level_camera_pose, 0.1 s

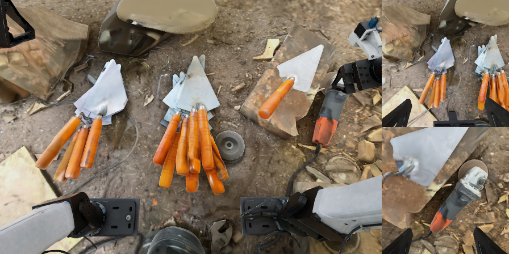R 407 483 264, 1 98 22, 98 -5 18, 80. L -277 244 211, 2 90 44, 100 -2 1, 95. Camera 667, 0 96 29, 100 0 0
R602621316501598522598495518080 L431561303502590544600498501095

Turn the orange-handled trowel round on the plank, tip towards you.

R587616319485597518574499567080
